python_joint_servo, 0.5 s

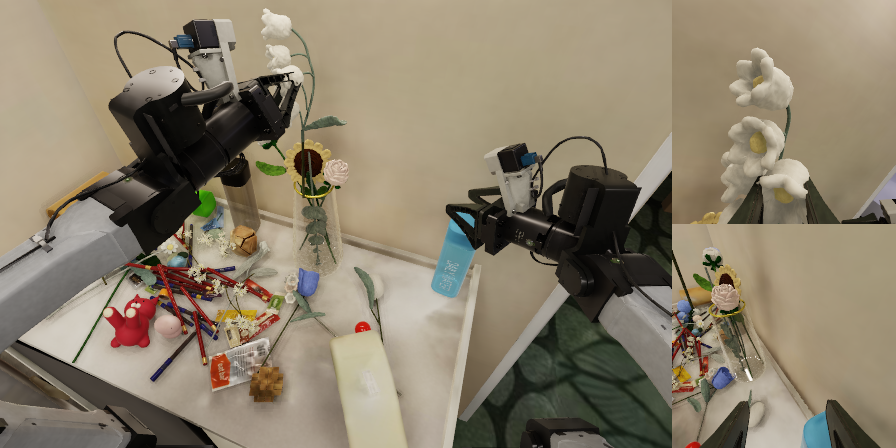R joints 2 56 47 -10 -35 -10, 321 -201 286, 75 60 -27, 62 -79 -2, 55. L joints -33 75 75 9 2 -27, 366 70 463, 81 -57 15, -56 -70 44, 26. Camera -119 1 704, 68 0 -73, 1 -100 0
right.servo_j([0.032, 0.983, 0.826, -0.181, -0.611, -0.178])
right.gripper.move(0.055)
left.servo_j([-0.569, 1.308, 1.302, 0.153, 0.043, -0.468])
left.gripper.move(0.026)

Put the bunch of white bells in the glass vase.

right.gripper.move(0.056)
left.servo_j([-0.544, 1.352, 1.314, 0.223, 0.081, -0.482])
left.gripper.move(0.019)
